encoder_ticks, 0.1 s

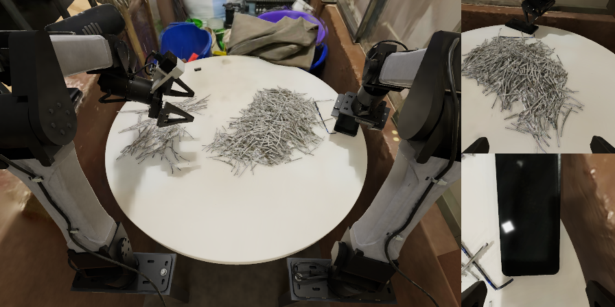R joints -15 111 77 -33 7 10, 424 -356 60, 33 -19 -93, -44 -90 3, 89. L joints 5 108 81 -62 64 89, 360 115 174, 9 -89 -45, -99 -10 1, 90. Camera -79 -12 578, 58 3 -81, 4 -100 -2
1883,3315,2924,1670,2123,2157,89,2110,3271,2967,1344,2777,3055,90

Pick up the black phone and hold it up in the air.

1872,3321,2901,1724,2099,2135,89,2110,3271,2967,1344,2777,3056,90
